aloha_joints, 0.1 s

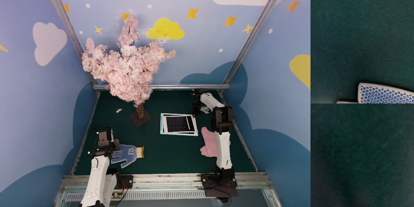R joints 7 137 115 -68 -1 96, 456 -249 22, -1 0 -100, -100 0 1, 20. L joints 9 44 26 -42 -2 -2, 198 342 80, 50 11 -86, 20 -98 0, 16. Camera -127 86 892, 63 -2 -78, -2 -100 1
[0.155, 0.767, 0.462, -0.736, -0.032, -0.037, 0.16, 0.127, 2.399, 2.005, -1.192, -0.011, 1.682, 0.21]

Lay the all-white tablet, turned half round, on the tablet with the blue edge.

[0.155, 0.767, 0.462, -0.736, -0.032, -0.037, 0.17, 0.127, 2.410, 2.026, -1.209, -0.008, 1.683, 0.38]
